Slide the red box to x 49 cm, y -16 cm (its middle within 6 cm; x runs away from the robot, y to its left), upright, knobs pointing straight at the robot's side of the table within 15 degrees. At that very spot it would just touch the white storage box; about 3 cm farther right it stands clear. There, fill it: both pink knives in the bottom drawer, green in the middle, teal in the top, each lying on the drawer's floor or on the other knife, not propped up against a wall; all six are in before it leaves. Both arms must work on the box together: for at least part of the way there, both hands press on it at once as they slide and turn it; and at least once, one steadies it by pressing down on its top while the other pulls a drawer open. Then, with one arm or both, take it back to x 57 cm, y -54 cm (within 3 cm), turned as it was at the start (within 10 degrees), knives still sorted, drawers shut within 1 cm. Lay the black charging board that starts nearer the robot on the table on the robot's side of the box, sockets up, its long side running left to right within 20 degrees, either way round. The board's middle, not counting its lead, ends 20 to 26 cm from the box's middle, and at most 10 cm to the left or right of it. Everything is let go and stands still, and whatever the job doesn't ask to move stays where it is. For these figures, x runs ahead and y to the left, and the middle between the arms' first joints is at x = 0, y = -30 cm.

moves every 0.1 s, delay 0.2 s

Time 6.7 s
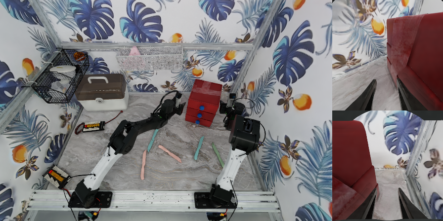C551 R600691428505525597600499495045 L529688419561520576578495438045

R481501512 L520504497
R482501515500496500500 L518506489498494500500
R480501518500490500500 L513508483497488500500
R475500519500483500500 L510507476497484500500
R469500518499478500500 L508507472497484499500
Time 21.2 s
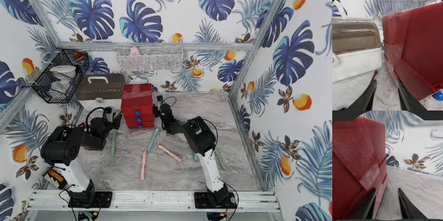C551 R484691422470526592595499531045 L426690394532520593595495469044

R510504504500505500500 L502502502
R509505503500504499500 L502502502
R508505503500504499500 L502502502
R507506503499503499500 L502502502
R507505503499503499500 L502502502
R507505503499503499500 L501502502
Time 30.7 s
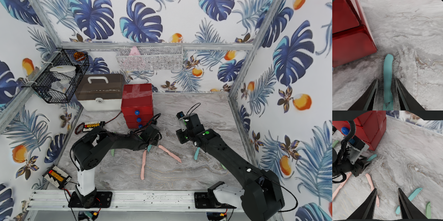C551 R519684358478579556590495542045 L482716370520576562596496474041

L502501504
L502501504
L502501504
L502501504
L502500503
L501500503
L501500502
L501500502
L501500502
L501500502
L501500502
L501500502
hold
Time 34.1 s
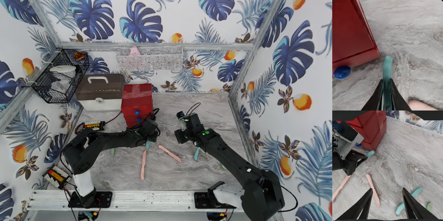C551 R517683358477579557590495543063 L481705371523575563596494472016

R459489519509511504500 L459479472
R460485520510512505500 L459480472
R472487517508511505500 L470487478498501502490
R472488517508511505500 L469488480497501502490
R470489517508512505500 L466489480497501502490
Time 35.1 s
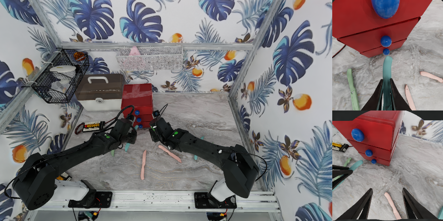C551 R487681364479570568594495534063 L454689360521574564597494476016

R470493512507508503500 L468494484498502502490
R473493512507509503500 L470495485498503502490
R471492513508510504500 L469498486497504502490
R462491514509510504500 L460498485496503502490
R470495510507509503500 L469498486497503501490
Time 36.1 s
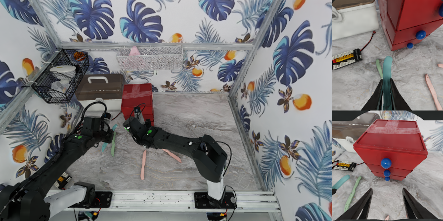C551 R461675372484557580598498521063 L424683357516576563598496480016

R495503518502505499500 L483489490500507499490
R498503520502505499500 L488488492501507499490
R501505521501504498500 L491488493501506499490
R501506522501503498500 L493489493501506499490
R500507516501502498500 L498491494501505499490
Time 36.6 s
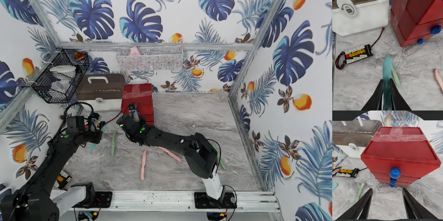C551 R456673377485554582598500518063 L411681355515578561598496480016

R498507512 L502494495501505499490
R496506511 L504495495501504498490
R494505512 L503494496501503498490
R494505513 L502494496
R494505512 L503494496
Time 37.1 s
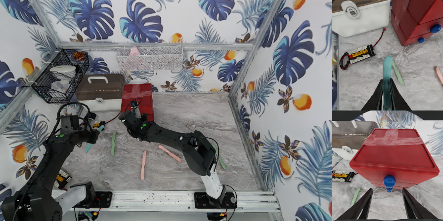C551 R458673382487554583599499516063 L408680354516578561597497478016

R496506512 L503494497
R496506510 L503495497
R496507506 L504495497
R496507504 L505495497
R496507504 L505495497
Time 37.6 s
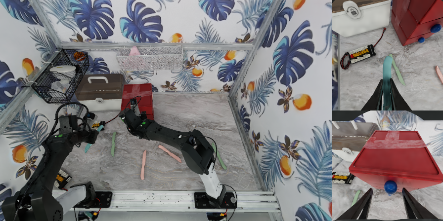C551 R457673385487554583599499516063 L407680354517577561597497477016

R496507504 L505495497
R496507504 L505495497
R496507504 L505495497
R496507504 L505495497
R497506503 L504495498
R499503502 L503495498
L502496499
R500498501 L501497499
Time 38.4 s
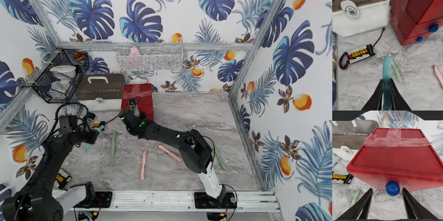C551 R456675386487555583599498516063 L408679354518577561597496476016

R500497501 L501497499
R500497501 L501497500
R500498501 L500497500
R500497501 L500497500
R500498501 L501498500
R500498501 L500498500
R500498501 L500498500
R500498501 L500498500
R500498501 L500498500
R500498501 L500498500
R501498501 L500498500
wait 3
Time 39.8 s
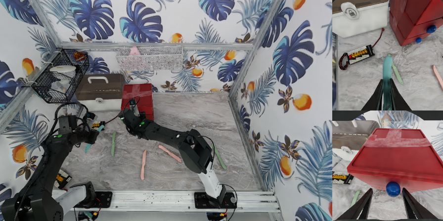C551 R456675386487554583599498516063 L409678353519577561597495476016

hold
R502500503500501499460
R503500505500501499460
R502500505500501500460
R499501502499500500472
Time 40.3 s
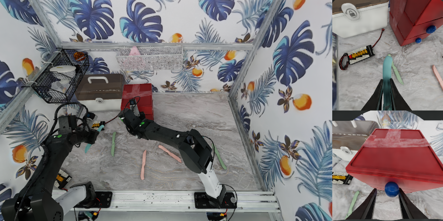C551 R456675387488554583599498515037 L409678353519577561597495476016

R498501501499499500472
R498501500499499500472
R498501497
R499501495
R500502480
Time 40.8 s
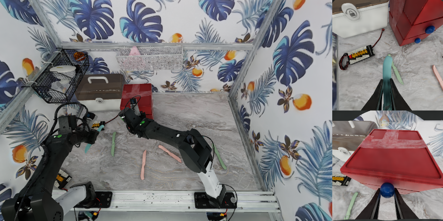C551 R457675387489554584599497515028 L409678353519577561597495476016

R503503467
R504503468
R505503458
R505503454
R505503460
R506503457
R506503454
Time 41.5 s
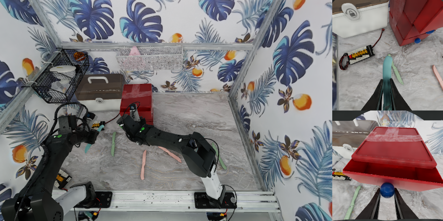C551 R457675377489553584599497515028 L409678353519577561597495476016

R506503460
R507503459
R507502462
R508503460
R507503468
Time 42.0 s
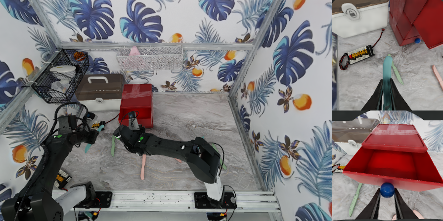C551 R458675365489553584599497514028 L409678353519577561597495476016

R507502473
R507502476
R507502475
R507502475
R507502477
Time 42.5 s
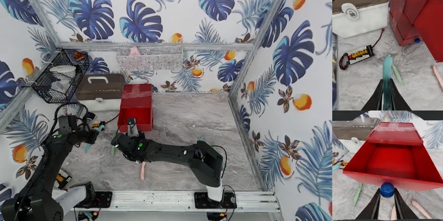C551 R458675358489553584599497514028 L409678353519577561597495476016

R507502479
R508502479
R508502479
R508502482
R507502485
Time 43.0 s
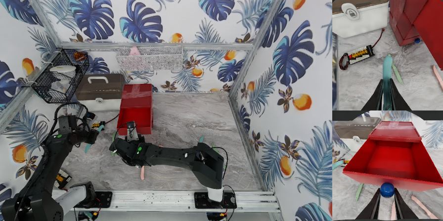C551 R458675352489553584599497514028 L409678353519577561597495476016

R507502488
R507502489
R507502489
R507502489
R507502489
R506502491
R505502495
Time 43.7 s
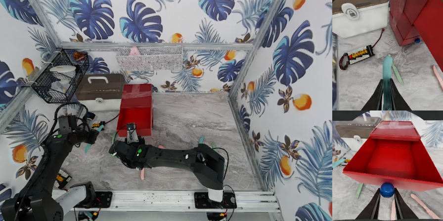C551 R459675350489553584599497514028 L409678353519577561597495476016

R504502498
R503502499
R503502499
R503502499
R503502499
R503502499
R503502500
R503502500
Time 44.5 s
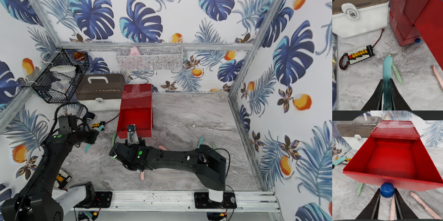C551 R459675348489553584599497515028 L409678353519577561597495476016

R503502500
R502502501
R502502501
R502502501
R502502501
R502502501498501500516 L510489501500503500490
R502502501498501500516 L520478502500506500490
R502502501499500500515 L526471503500508500490
R499498503 L531471501498509500490
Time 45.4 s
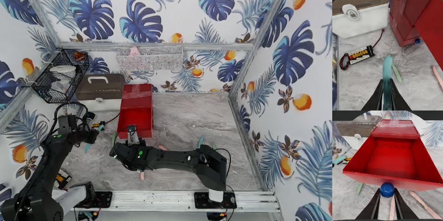C551 R460675348489554583599497515036 L409676354519576562597496475016

R498496504 L530477497495507499490
R497495504 L527483496493506499490
R498480498 L531485498493507500490
R499465492 L537484501493508501490
R512460492500503502500 L541489505493508501490
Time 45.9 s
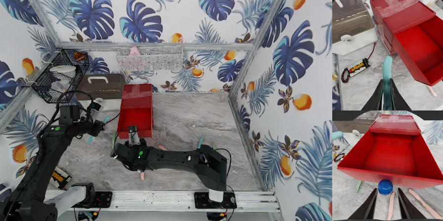C551 R461677347490556582599496516043 L422660356529572563592497460016

R523459495500506504500 L540494508494507501490
R530469500500508503500 L529502507494504501490
R536486503499510501500 L527507509494503502490
R539499506498511500500 L526508511495503502490
R544508506497512499500 L530508513496504502490
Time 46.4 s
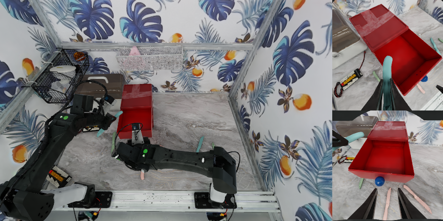C551 R468666342490559581599499513043 L438653360538573556585496447016

R533508507498509499500 L521508510497502502490
R531510506498509500500 L519507511498502501490
R531513506498509501500 L520505512499502501490
R538519505497510500500 L525504515500503501490
R528513505498508501500 L521505513
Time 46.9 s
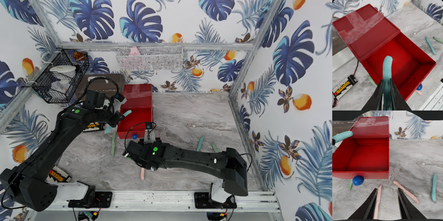C551 R483669343500562578600498501043 L448654363542575551580495441016

R528512506498508502500 L519506512500502501490
R529514506498508502500 L518505512500501501490
R536519505497509501500 L521505513500502501490
R526514506498507501500 L517506511
R525513505498507502500 L515506510499501501490
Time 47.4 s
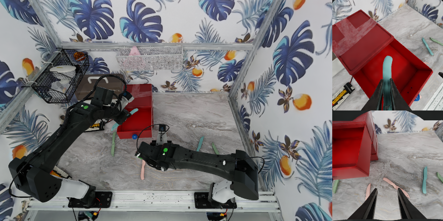C551 R498676342509567574600497491043 L456654366545575548577495436016

R528515505498508502500 L514506510499501501490
R535519505497509501500 L517505510500502501490
R526514506498507502500 L514507508
R524513506498507502500 L513508506
R526515506498507502500 L512506507499501501490
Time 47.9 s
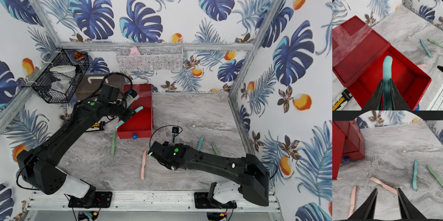C551 R511683342516570569598497481043 L461654369547575547574495433016

R532519506498508501500 L512505508
R525514507499506501500 L510506507
R523513507499506501500 L508508504
R525514508498506502500 L508508503499500502490
R530517507497506501500 L507507504
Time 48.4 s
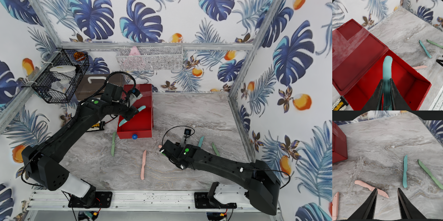C551 R527691342523574563595496469043 L464654371548574546573495432016

R524513506498504500500 L507507504
R518511506499502500500 L505508504
R514509507499501499500 L504508503
R514509508499501499500 L503508503
R513507508500501499500 L503508503
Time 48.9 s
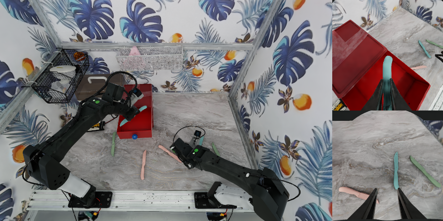C551 R539697342528578557591497460043 L466654371549574546572495431016

R509505508500500499500 L503508504
R507504507 L503508504
R505503508501499499500 L503508504
R505503507501499499500 L503508504
R505502508500500499500 L503507503
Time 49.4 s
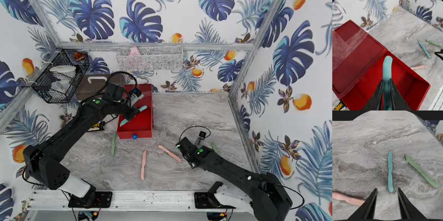C551 R545700342530579553590496456043 L466654371549574546572495431016

R505502508 L503507503
R504501508 L503506503
R501501507 L502505503
R499499507502498498500 L502505503
R498498507502498498500 L502505502
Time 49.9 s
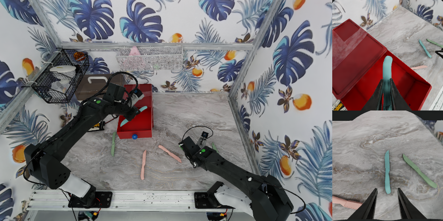C551 R548702342530580551589496454043 L466655371548575545572496431016

R499498507 L502505502
R500498507 L502505502
R500498508 L502505502
R500499507 L502505502
R499498507 L502504502
R499498507 L501503501
R499498507
R500498507
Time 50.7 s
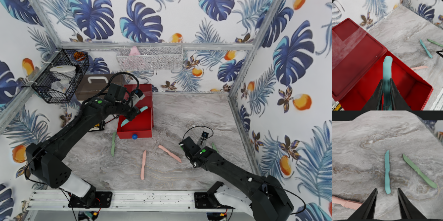C551 R548702342530580551589496454043 L466656372547576545573496431016

R500498507
R500498507
R504507518502499498495 L500506500
R509516530502499498495 L500513500
R510519532 L500517500
R507520535502496499500 L499526498
R504518539504495501500 L499529498
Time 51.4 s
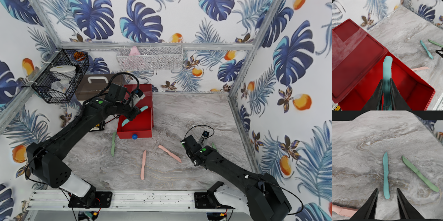C551 R551705345533580550587494452039 L467657372547575546573496432016

R503516538504495501500 L499526499
R502515535504495500500 L500523499
R500512532505495500500 L501517500
R500511529505495500500 L500517500
R500510524504496500500 L500515499
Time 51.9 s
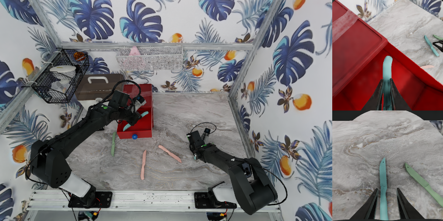C551 R556714354533581549587493452039 L466668372546577545573495432016

R500509520504497500500 L499512499
R499508517504497500500 L499511499
R500508514503497500500 L499511499
R500507513503498500500 L499511498
R500507512503498500500 L499511498
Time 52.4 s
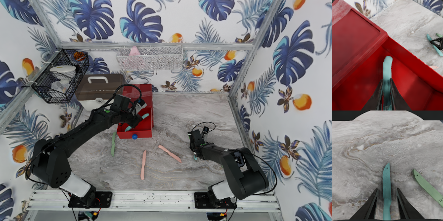C551 R556719360531580551589495454039 L467673372547576546573496432016

R500508512502498500500 L498513497
R501507510 L498512497
R500504509 L498510497
R499502507 L498507497
R500502506 L498507497
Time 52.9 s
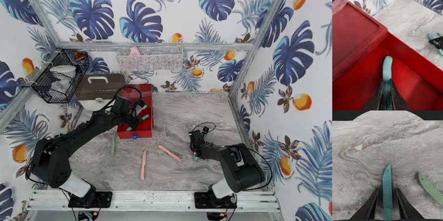C551 R557721362530580552589496454039 L467676373547575546573496432016

R500502505 L498508496
R500502505 L498508496
R500502505 L498508496
R500502505 L498508495
R500502505 L498508495
R500502505 L498508496
R500502505 L497509496
R500502504 L497508496
R501502503 L497508496
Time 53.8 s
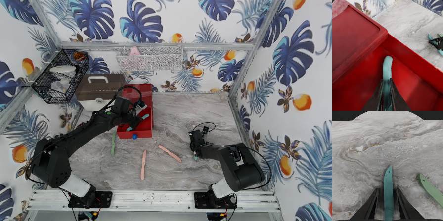C551 R556721363530579553589496455039 L467675373548574547573497432016

R501502501 L497508495
R501502500 L497508496
R500502499 L497508496
R500502499 L497509495
R500502499 L497508496
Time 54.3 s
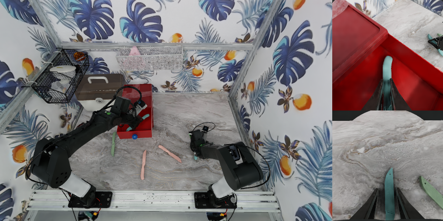C551 R556721364530579554589496455039 L467675373548574547573497432016

R500502499 L497508496
R500502499 L497508496
R500502499 L497508496
R500502499 L498508496
R500502499 L497508496
R500502499 L497508496
R500502499 L498508496
R500502499 L497508496
R500502498 L497508496
R500502498 L498508496
R500502498 L498508496
R500502498 L497508496
R500502498 L497508496
R500501498 L498508496
R500501498 L497508496
R500501498 L497508496
R500501498 L497508496
R501501498 L498508496
R501501498 L498508496
R500501498 L498507496
R501501498 L498506497
R501501498 L498506497
R501501498 L498506497
R500501498 L498506497
R501501498 L498506497
R501501498 L498504497
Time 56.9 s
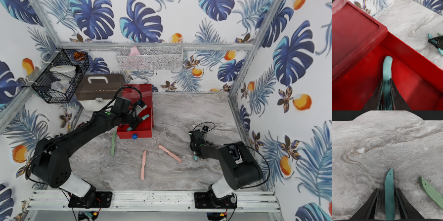C551 R557721364530578554589496455039 L467676373547575547573496432016

R501501498 L499502498
R501501498
R500501498
R500501498
R501501498500500500461 L499500499500501500514
R501501498500500499461 L499500499500501500514
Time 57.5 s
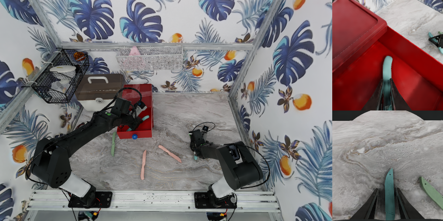C551 R557721364530578554589496455039 L467677372547576546573496432016

R500501498500500499482 L500499500500501500513
R500502498499500500482
R500502498499500499482
R500502498
R500501498
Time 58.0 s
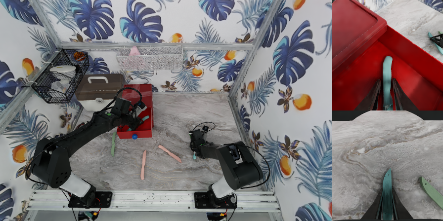C551 R556721364530579554589497455018 L467678372547576546573496432029

R500501498 L500492499
R500502498 L500485499
R500495498 L500470499
R500488498 L500457499
R500484498 L500457498
R496469499501498500490 L499456493
R491452504503497500490 L497455488497500501500
R479445512506493501490 L497464477496497501500
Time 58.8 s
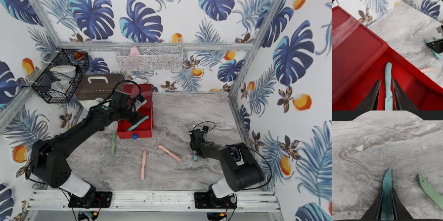C551 R557721363530580551590494456018 L468667374548574547573497432029

R469445517507489501490 L496477467496494501500
R463454514506486500490 L495491457494491502500
R473467510504489499490 L494496465495492502500
R473465511506488499490 L492497467496489502500
R470459514507487500490 L492500465496487502500
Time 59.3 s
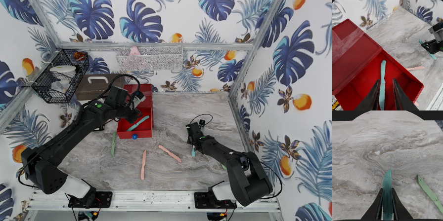C551 R548708363524582552594494466018 L469654366547574547574496433029

R462452517508485501490 L492501457496486502500
R468455517509488502490 L492499465497488501500
R468457515509488502490 L489499469498486501500
R467460513508487501490 L489503469498484501500
R461455514508485501490 L490507463497483502500
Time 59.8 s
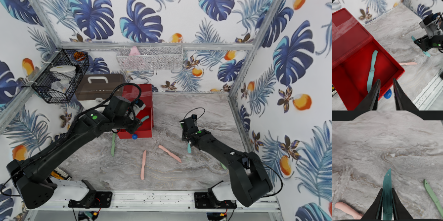C551 R538700365516583554598494480018 L470653352543576548579494439029

R467459515508488502490 L490505471497486502500
R468461514507487501490 L487507475498484502500
R467462513506486501490 L487513476498483502500
R460458514507484501490 L488519471498483503500
R466461513508487502490 L488514478499485502500
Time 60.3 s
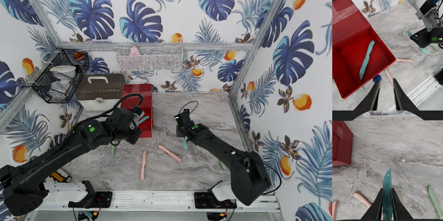C551 R527690368507582556600495494018 L470654341537577551586492449029

R466461512508487502490 L487517483500484502500
R466461511507486501490 L487523485500483502500
R459456513507484502490 L489529481500483502500
R466460512508487502490 L490522487501485501500
R465461511507487502490 L491521489502484500500
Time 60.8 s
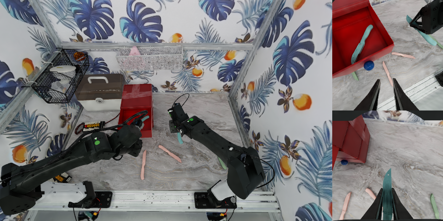C551 R515682370498583556599495511018 L470662330529580552592493461029

R464463509507486502490 L492524489502483500500
R457459511507484503490 L494532485502483501500
R466464509507487503490 L494524491502486501500
R463467507507486503490 L494524493502485501500
R460470506507485502490 L494524492503484500500
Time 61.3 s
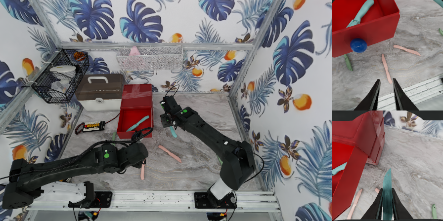C551 R500672373487582555596496529018 L470675321520583553596494474029

R451468507507483503490 L495530488502485501500
R446470506508482504490 L494531488502485502500
R446473505508482504490 L493526491503486501500
R446476503507482504490 L494522492503486501500
R459478503507487504490 L493514497504489501500
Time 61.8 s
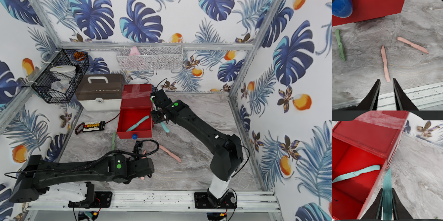C551 R485667374477583551589496546018 L471687315512584553599494487029

R450478501507484506490 L493512499504491502500
R442478499507482507490 L491511499504492502500
R434478499507480508490 L491512498504493503500
R439479498507481509490 L491510498504494504500
R444479497507482510490 L490506501504495504500
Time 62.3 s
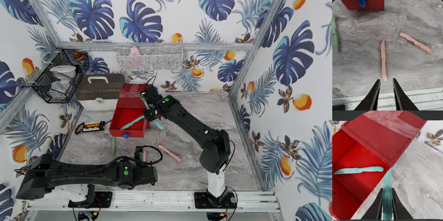C551 R475666375474584548582493557018 L472693312509584553600492497029

R448479498507484510490 L490503502504496504500
R448479499507485510490 L490502503504497504500
R448479499508485511490 L490502503504497505500
R452480500508486511490 L489502503504498505500
R457480501508488511490 L489502503504498505500
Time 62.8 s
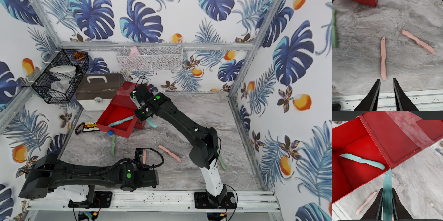C551 R464666374469585543574493567018 L472695311507585553600491500029

R459480501508489511490 L489501503505498505500
R460480502508490511490 L489501503505498505500
R460480502508490511490 L489501504504498505500
R461480502508490511490 L489502504504499506500
R464480502509491511490 L489501504504499506500
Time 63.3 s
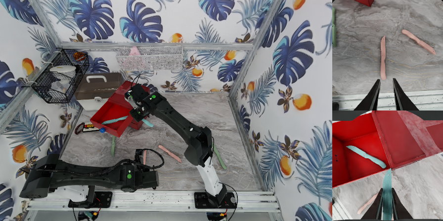C551 R459666373466585540570495572018 L472696310507584553600491501029

R467480503509493510490 L489501504504499506500
R470480504509494510490 L489501504504499505500
R470480504509494510490 L489501504504499505500
R471480504509494510490 L489501504504499505500
R472480504509495511490 L489500504504499506500
